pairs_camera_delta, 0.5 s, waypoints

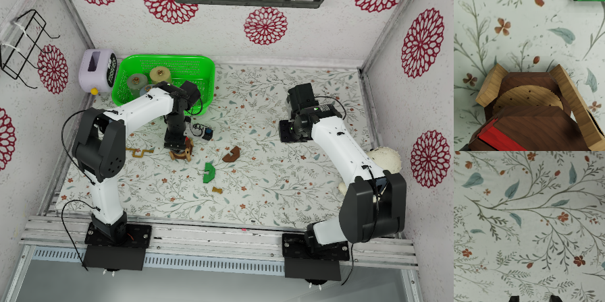R 200 -51 894, -5 10 99, 100 -8 6, 22. L -163 -29 966, -5 50 87, -10 86 -50, 75. Camera 912, 0 -48 -88

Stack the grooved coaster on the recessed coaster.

R: rotation rx=-0.1 ry=+0.0 rz=+0.0 grip=+1 | L: position x=+0 y=+8 z=+10 rotation rx=-1.4 ry=-0.6 rz=+0.9 grip=-7
